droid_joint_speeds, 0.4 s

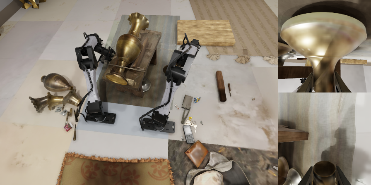R joints -19 124 96 -50 -34 -10, 463 -248 85, 36 48 -80, 2 -86 -51, 36. L joints 15 145 126 -80 48 -83, 478 192 76, 11 -74 -67, 98 18 -4, 33. Camera -247 -184 855, 48 16 -86, 17 -98 -8

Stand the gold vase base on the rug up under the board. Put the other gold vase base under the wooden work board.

[-0.04, -0.10, -0.28, 0.39, -0.29, -0.26, 1.00, -0.23, -0.25, -0.52, 0.50, 0.01, -0.28, 1.00]
